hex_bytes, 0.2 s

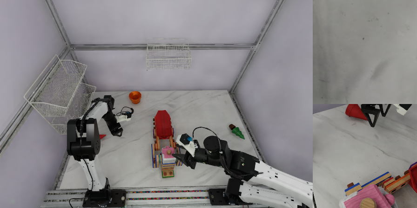R 91 635 272, -80 46 37, 43 1 90, 44. L -235 810 477, 15 99 -1, 52 -8 -85, 83. Camera 878, 0 76 65, 100 0 0

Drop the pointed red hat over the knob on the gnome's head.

8018118028008008008726EB75878E85664879C1CF
